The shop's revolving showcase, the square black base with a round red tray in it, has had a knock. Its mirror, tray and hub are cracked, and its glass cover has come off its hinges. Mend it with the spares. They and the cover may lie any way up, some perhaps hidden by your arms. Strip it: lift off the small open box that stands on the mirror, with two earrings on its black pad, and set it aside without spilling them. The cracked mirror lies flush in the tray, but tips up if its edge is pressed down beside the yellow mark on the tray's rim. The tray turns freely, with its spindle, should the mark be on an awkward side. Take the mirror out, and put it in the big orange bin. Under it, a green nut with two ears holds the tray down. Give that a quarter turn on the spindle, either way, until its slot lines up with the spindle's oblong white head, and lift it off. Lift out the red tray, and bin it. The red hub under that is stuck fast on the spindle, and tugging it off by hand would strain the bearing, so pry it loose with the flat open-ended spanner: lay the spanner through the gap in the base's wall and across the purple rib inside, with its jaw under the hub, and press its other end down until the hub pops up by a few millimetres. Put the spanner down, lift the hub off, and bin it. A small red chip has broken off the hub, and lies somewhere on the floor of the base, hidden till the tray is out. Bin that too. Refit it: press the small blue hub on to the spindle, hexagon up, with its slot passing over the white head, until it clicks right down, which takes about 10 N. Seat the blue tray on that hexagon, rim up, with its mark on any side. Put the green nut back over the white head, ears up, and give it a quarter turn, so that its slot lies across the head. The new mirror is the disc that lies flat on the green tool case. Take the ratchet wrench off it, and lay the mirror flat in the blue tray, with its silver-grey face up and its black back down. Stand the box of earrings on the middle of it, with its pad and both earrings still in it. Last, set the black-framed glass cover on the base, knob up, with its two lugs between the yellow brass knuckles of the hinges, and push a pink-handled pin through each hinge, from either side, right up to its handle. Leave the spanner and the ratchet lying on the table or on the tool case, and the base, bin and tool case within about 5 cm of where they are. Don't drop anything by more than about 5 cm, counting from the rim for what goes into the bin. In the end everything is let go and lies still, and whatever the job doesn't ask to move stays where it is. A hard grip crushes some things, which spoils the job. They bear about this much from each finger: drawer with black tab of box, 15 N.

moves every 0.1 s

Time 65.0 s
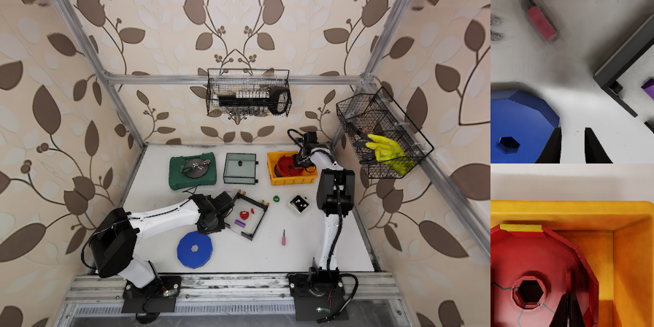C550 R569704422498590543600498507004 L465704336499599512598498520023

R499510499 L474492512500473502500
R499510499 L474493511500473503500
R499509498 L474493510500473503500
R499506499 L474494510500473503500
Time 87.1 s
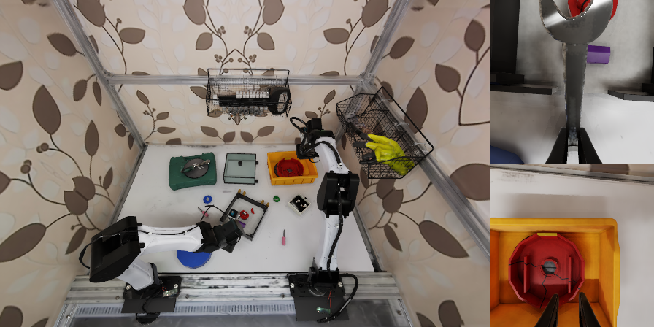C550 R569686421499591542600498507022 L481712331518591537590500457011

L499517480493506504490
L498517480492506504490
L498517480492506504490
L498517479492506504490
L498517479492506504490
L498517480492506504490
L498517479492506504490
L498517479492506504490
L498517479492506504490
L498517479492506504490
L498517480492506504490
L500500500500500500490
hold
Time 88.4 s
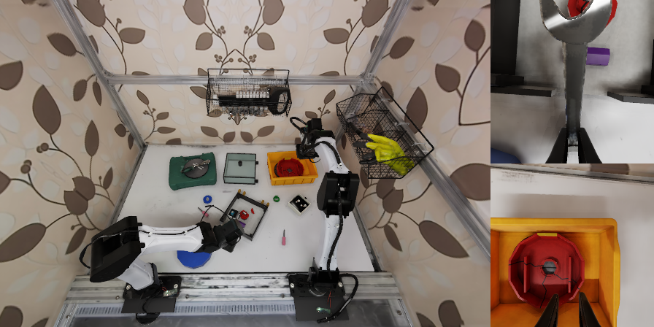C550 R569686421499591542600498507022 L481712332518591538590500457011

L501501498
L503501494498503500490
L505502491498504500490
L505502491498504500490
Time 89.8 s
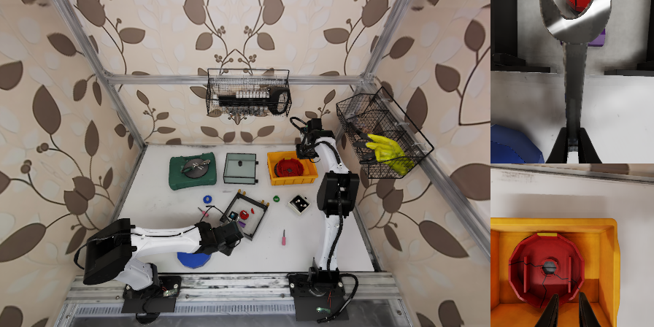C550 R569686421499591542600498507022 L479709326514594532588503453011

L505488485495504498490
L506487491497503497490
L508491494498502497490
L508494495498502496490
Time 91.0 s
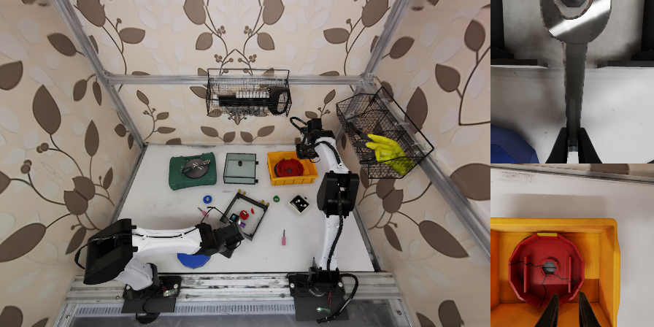C550 R569686421499591542600498507022 L480710324516594530587500451011

L503501495
L502501495
L502501495
L501501496
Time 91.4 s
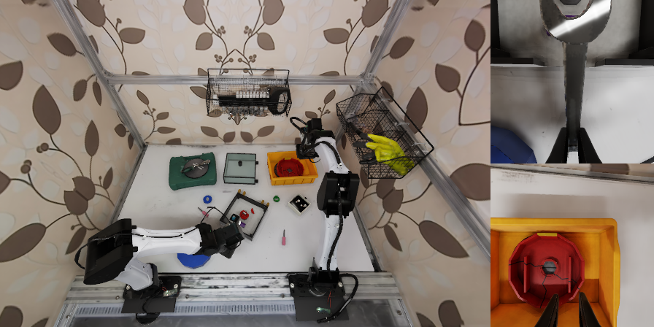C550 R569686421499591542600498507022 L481710324517594528587499451011

L501501497
hold
hold
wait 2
L499501503502499500507
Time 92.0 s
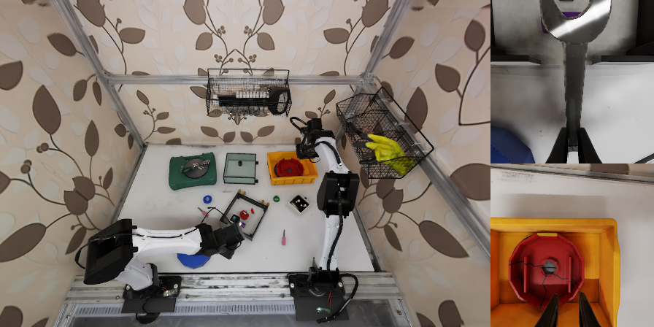C550 R569686421499591542600498507022 L481711323517595527587499450011

L499502505503499500500
L499502505503499500500
L500500505503499500500
L500498505
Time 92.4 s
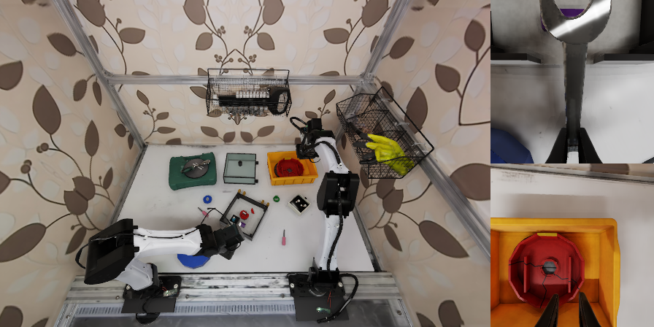C550 R569686421499591542600498507022 L481712323517595528587499450012

L500498505
L500501505
L500504506
L500506505
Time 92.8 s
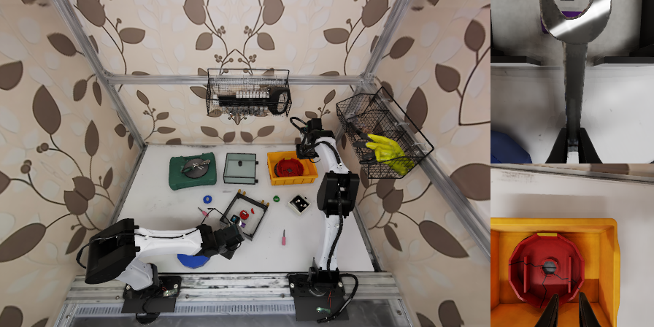C550 R569686421499591542600498507022 L481712323517594528587499451012

L500508505
L501507505
L500508505
L498510504
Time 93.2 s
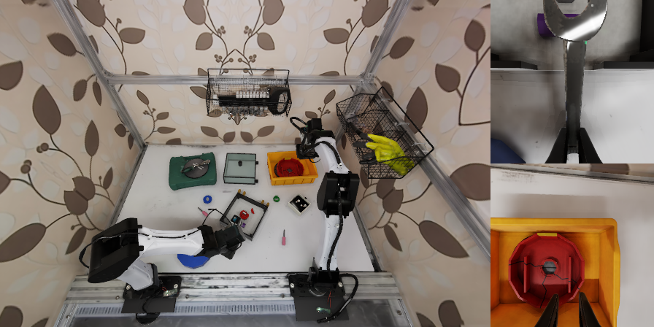C550 R569686421499591542600498507022 L482713324518594530587499451012

L497511504
L497510503
L496509502
L496507501
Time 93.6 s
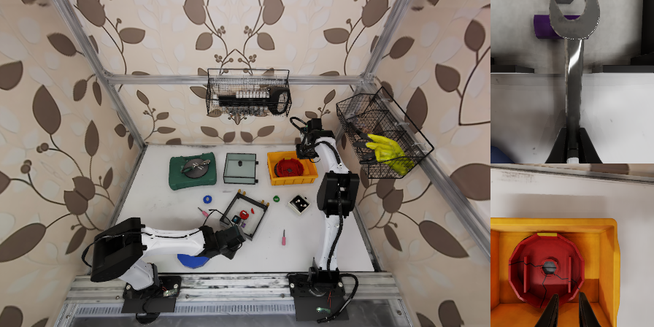C550 R569686421499591542600498507022 L483715325519593530587499450012

L495506500
L495505500
L495505500
L495505500
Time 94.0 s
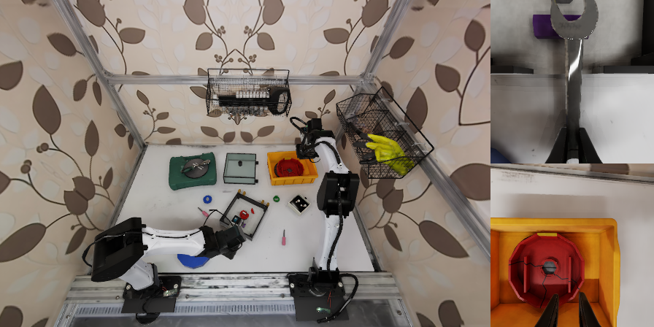C550 R569686421499591542600498507022 L483715325519593531587499450012

L495504500
L495504500
L496503499
L497502499
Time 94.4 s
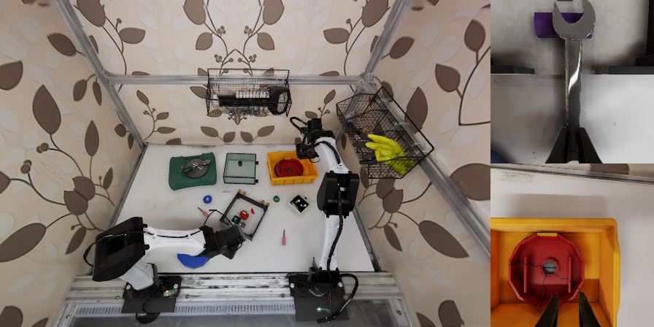C550 R569686421499591542600498507022 L483716325518593531587499451012

L498501499
L498500499
hold
hold
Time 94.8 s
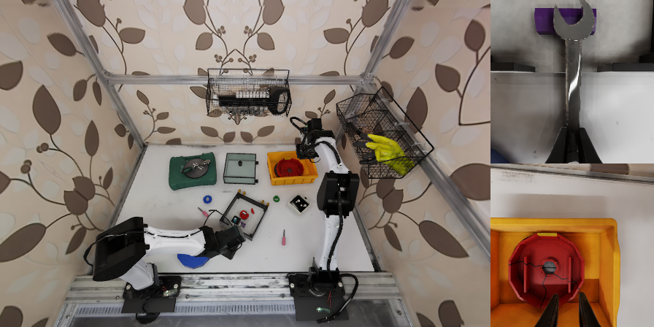C550 R569686421499591542600498507022 L482716325518594530587500451012

hold
hold
L502498501
L502498501
L502498501
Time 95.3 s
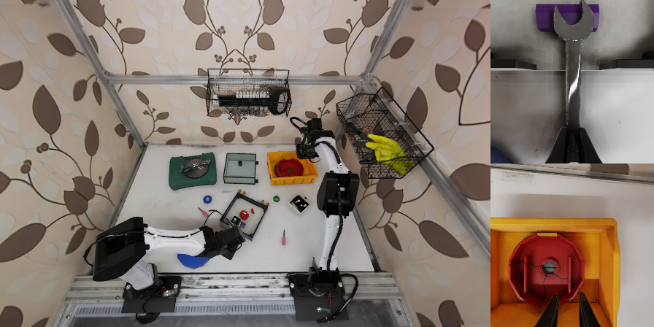C550 R569686421499591542600498507022 L481716325517594530587500450012

L501497501498500500490
L500495500497499501490
L499494500495499502490
L501492500495499502490
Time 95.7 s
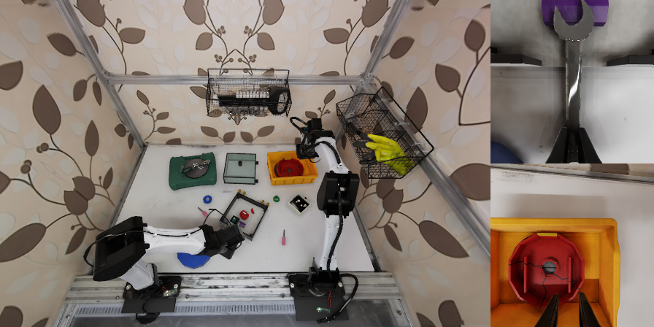C550 R569686421499591542600498507022 L480716324514595527587501451011

L504491501494500502490
L505490500494500502490
L505491500494500501490
L505491499494501501490
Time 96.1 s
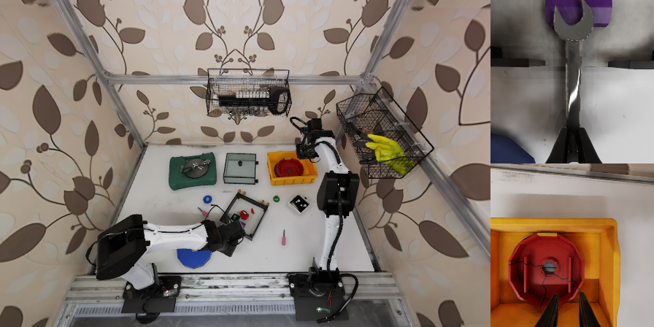C550 R569686421499591542600498507022 L479715325511597522588501452011

L505491499494501501490
L506491500494501502490
L506491500494501502490
L506491499494500501490
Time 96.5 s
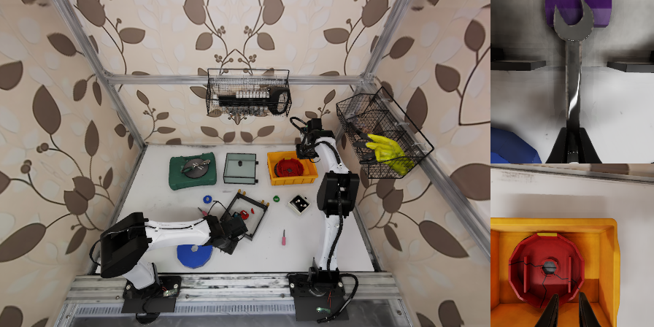C550 R569686421499591542600498507022 L480713325508598516588501452011

L505493499496500500490
L504494499
L506497501
L507498503
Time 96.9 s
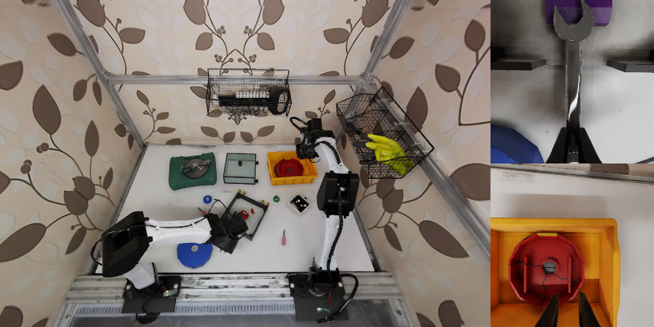C550 R569686421499591542600498507022 L480712325507599514588501452011

L507498503
L507498502
L506498501
L506498501
L506498501
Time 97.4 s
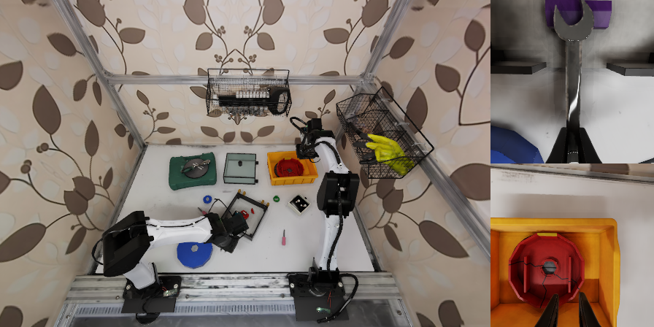C550 R569686421499591542600498507022 L480712325507599514588501452011

L506498501
L505498500
L503498500
L502499500
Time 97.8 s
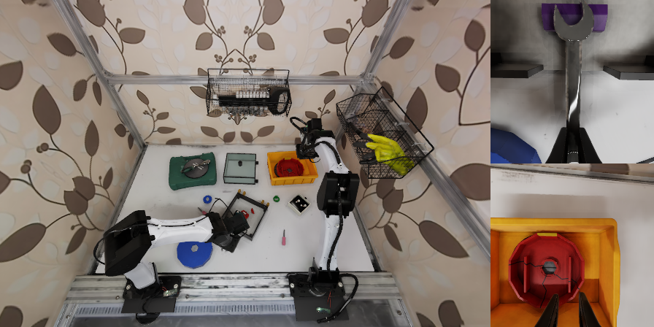C550 R569686421499591542600498507022 L481712325507599514588500452011

L502499500
L502499500
L502499500
hold
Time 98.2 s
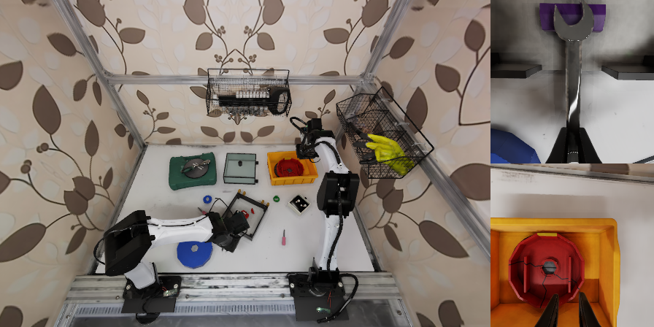C550 R569686421499591542600498507022 L481712325508599513588500452011

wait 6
L501499504
L503500506
L504501507
L503501508
L503501509
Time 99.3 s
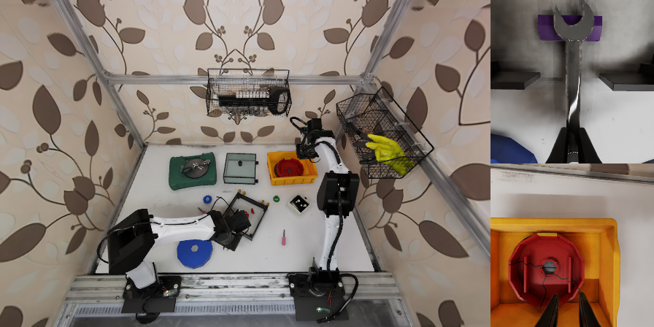C550 R569686421499591542600498507022 L482712327508599513588500452011

L505500510
L506501510
L505501509
L503501507
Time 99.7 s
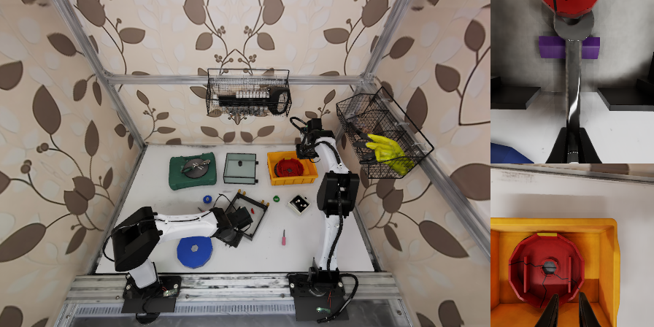C550 R569686421499591542600498507022 L484712330508599514588500452011

L502500506
L502500506
L503500506
L503501506
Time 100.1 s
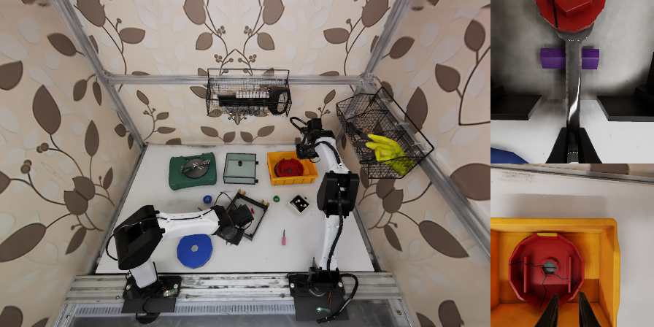C550 R569686421499591542600498507022 L485712332508599514588500452011

L502501504
L500501502
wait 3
L500502500502500499490
L499504500504500498490
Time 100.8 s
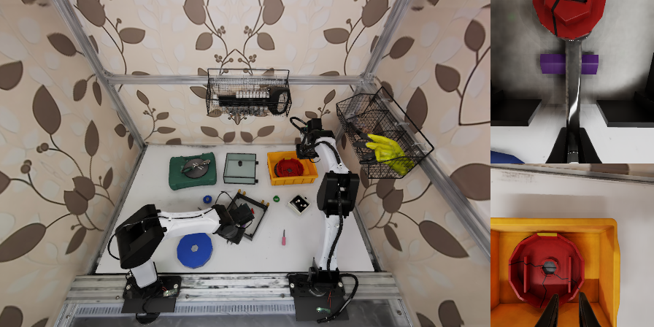C550 R569686421499591542600498507022 L486712333508599514588500452011

L500505501507500496490
L497506501509500495490
L498505502510500495490
L498505501511500495490
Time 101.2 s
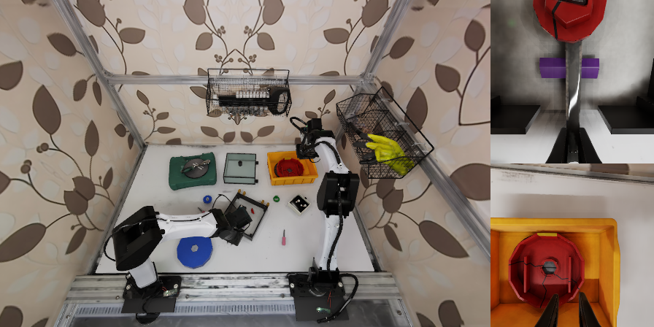C550 R569686421499591542600498507022 L486714333513597520587499451011

L498504501511499495490
L497505501511499495490
L497505501511499495490
L498504501511499495490
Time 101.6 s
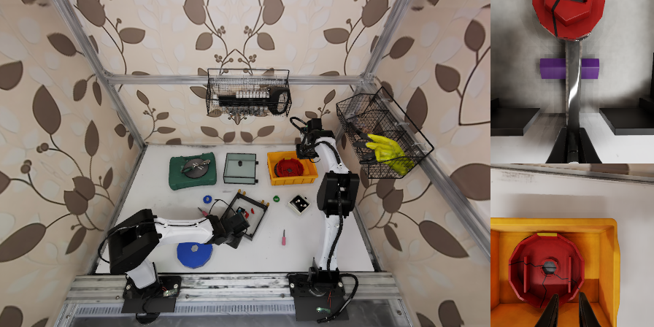C550 R569686421499591542600498507022 L486716334517594529587499451011

L497503501508499496490
L497502501505498498490
L496501500503498499490
L496501500503498499490
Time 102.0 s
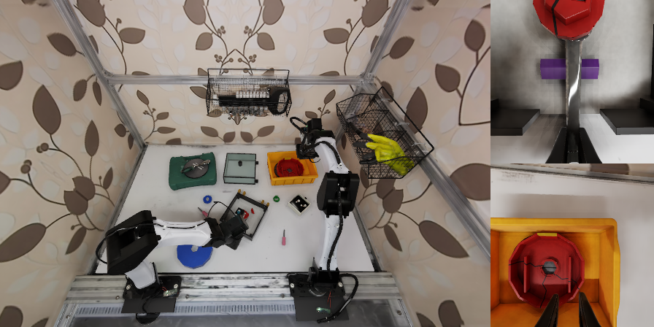C550 R569686421499591542600498507022 L486716334519593532587499450011

L496501500503498499490
L496501500503498499490
L497501500503498499490
L497501500
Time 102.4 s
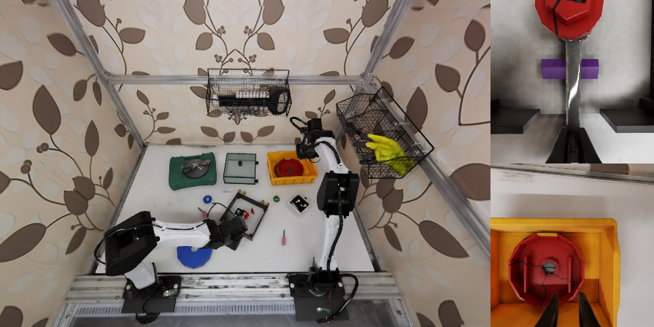C550 R569686421499591542600498507022 L486716334520592534587499450011

L497501500
L497501500
L497501500
L497501500
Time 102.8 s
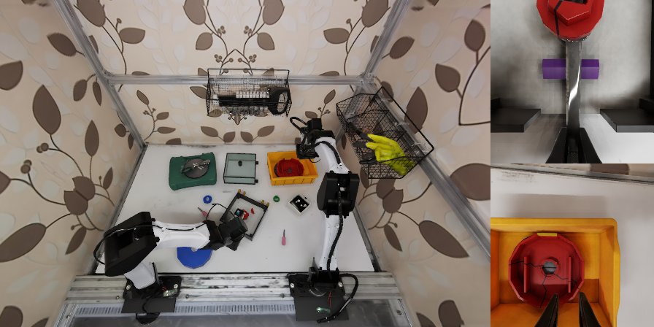C550 R569686421499591542600498507022 L486716334520591535587499451011

L497501500
L497501500
R489502490498502501509 L497500499498500502490
R478504480496504502509 L497499498496500503490
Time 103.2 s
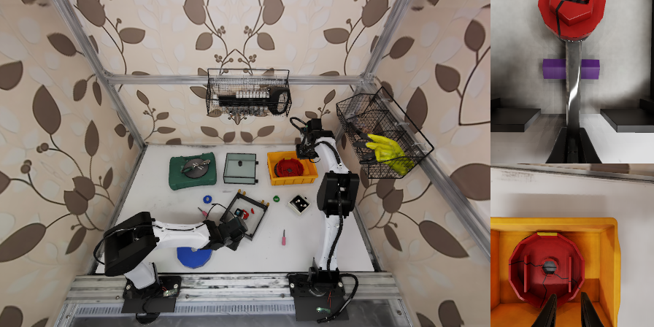C550 R568687420499591540600499507028 L486716334520591535587499451011

R469505472495506502505 L498498498495500503490
R463500470495508502509 L499497496494500504490
R464496471497509502509 L499496497493500504490
R468497472496511502505 L500496498493500504490
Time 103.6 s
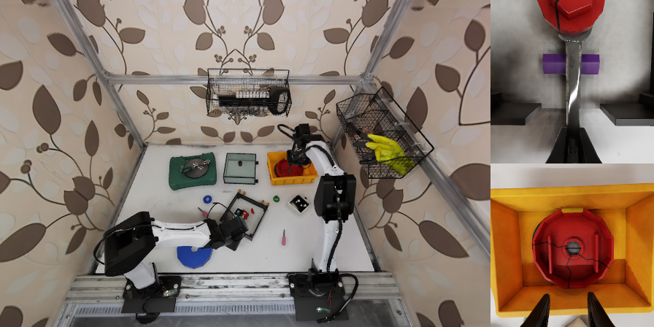C550 R556688410498594535600501503039 L485715333518593532587500451011

R471501469495511502510 L501496498493500504490
R471503468494512501510 L501497499493500504490
R471505466493512501505 L501497498493500503490
R470504466493512501509 L500498496494500502490
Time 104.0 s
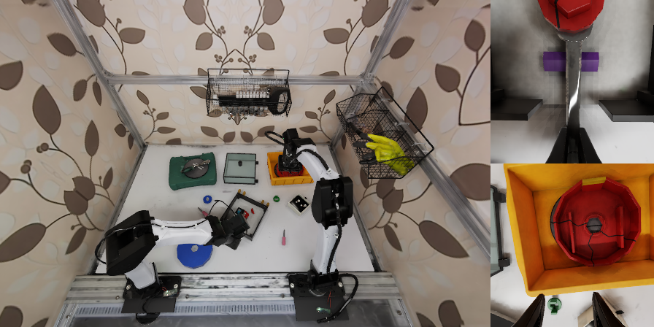C550 R545689402500596529600502494050 L485714332515595528587501451011

R470504465493512501509 L498499493495500502490
R472504465493512501506 L497499492496500501490
R472505464493512501505 L497499491497500501490
R471505464493512501505 L497498490
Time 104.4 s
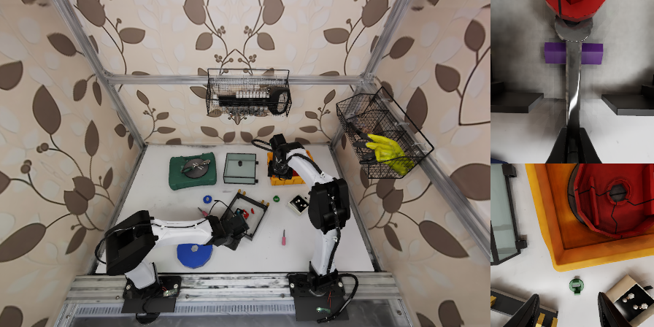C550 R534691392500597524599503486060 L484715331513596526588501453011

R472505464493512501500 L495498489
R472504464493512501500 L493496484497501500490
R473504463492512500500 L492494479497502500490
R474504464492512500500 L492493477496503500490
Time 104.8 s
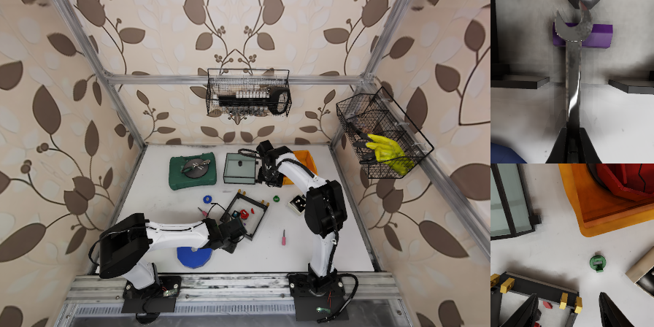C550 R523692383500598518597504478061 L480714327512596526589502454011

R474505463492512500500 L495481479497503500490
R474506462492512500500 L498468484497502499490
R474506462492512500500 L501459487498502497490
R473505462491512500500 L496462498499497496490
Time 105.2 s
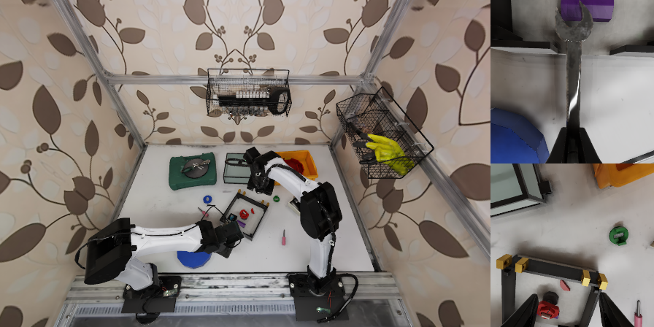C550 R514693375500599514596504471061 L477710323509597524589503454011

R472505461491512500500 L488469507499492496490
R473506462490512500500 L480479512498488498490
R472507462490512500500 L476484515498486498490
R471508463490512500500 L476486515498486498490
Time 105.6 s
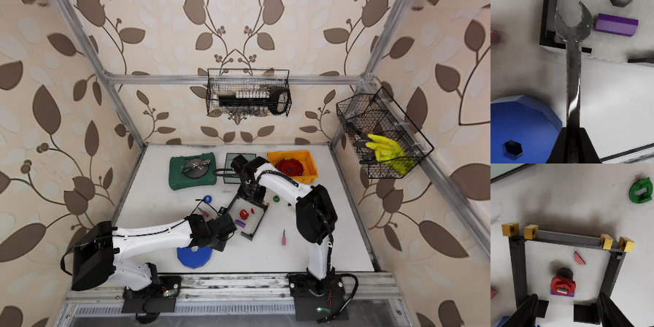C550 R503693363498600507592504462061 L470702326508597525594501467011

R471509465490512500500 L476488514498487498490
R481510475492509499500 L471491516498485498490
R493510485493507498500 L467493517498483498490
R502509492494505497500 L475494512498487498490
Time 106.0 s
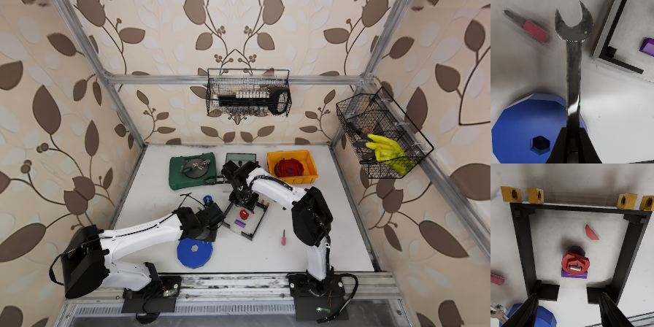C550 R496693357496600503590505456061 L460701331503597525599501483011

R504509495495504496500 L476494513498487497490
R504508496496502496500 L475496515498486497490
R504508496496502496500 L479497513498489497490
R504507496497501497500 L477498514498487497490
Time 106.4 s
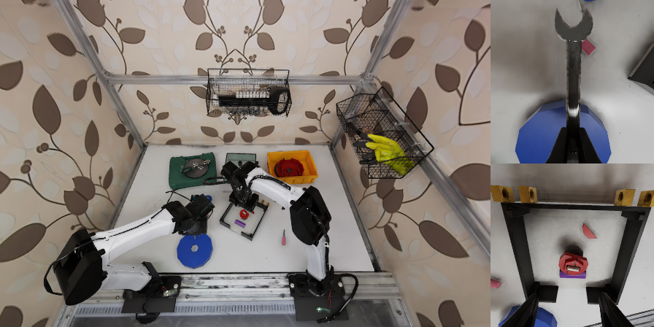C550 R496695356498600501589502454061 L449701337498597524600502504011

R503504497498501498500 L476499515498487496490
R502501498 L481499512498489496490
L478501515499488496490
L478502516499487496490
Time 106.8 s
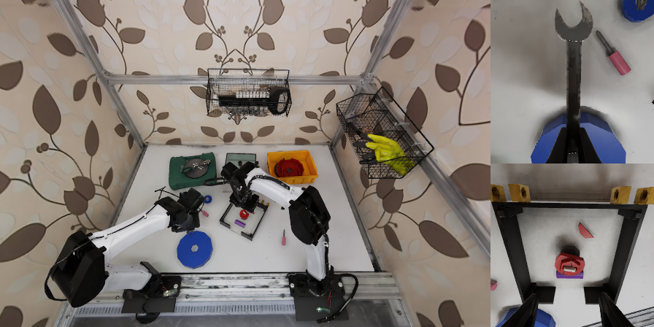C550 R497695356499600500588501453061 L439702341493597522598502521011

L484502514499490495490
L481504518500489495490
L480508520500488495490
L484509518499491496490
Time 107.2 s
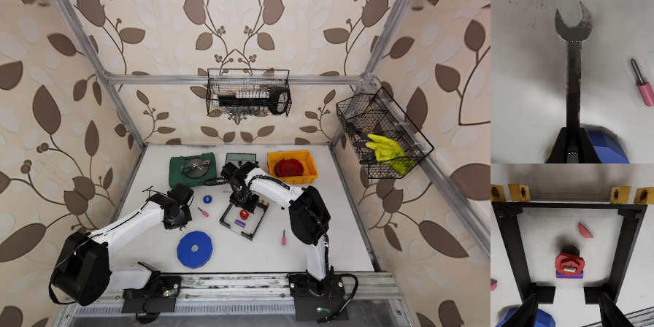C550 R497695356499600500588501453061 L429704345490598520592502539011

L482511519499490496490
L485511520500491496490
L485511520501491496490
L491508517501495496490
